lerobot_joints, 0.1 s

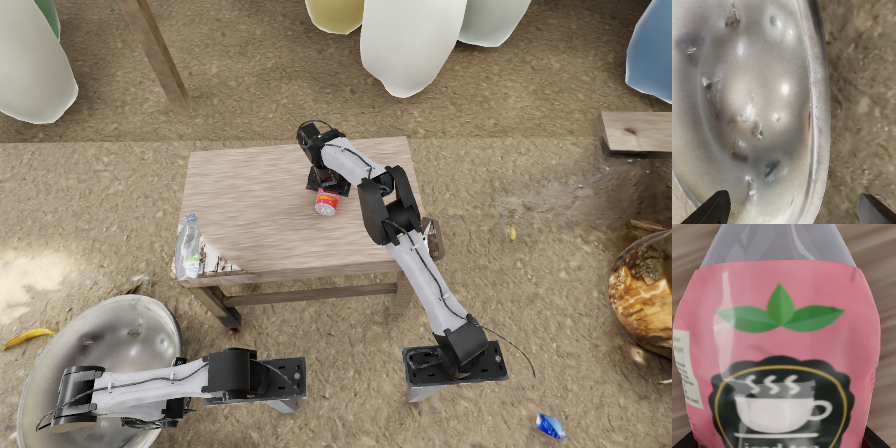R joints 27 156 138 -62 11 44, 506 16 520, 22 -9 -97, -32 -95 1, 72. L joints 94 178 61 55 21 102, 35 539 234, 33 44 -83, -15 -85 -51, 77. Camera -135 32 1394, 52 -2 -86, -8 -100 -2
{"right_j1.pos": 27.4, "right_j2.pos": 156.3, "right_j3.pos": 138.1, "right_j4.pos": -61.8, "right_j5.pos": 10.6, "right_j6.pos": 44.4, "right_grip.pos": 79, "left_j1.pos": 94.2, "left_j2.pos": 177.6, "left_j3.pos": 60.6, "left_j4.pos": 54.6, "left_j5.pos": 20.9, "left_j6.pos": 102.4, "left_grip.pos": 83}

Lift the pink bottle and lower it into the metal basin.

{"right_j1.pos": 27.4, "right_j2.pos": 156.2, "right_j3.pos": 138.4, "right_j4.pos": -62.1, "right_j5.pos": 10.6, "right_j6.pos": 44.4, "right_grip.pos": 71, "left_j1.pos": 94.2, "left_j2.pos": 177.6, "left_j3.pos": 60.6, "left_j4.pos": 54.6, "left_j5.pos": 20.9, "left_j6.pos": 102.5, "left_grip.pos": 83}
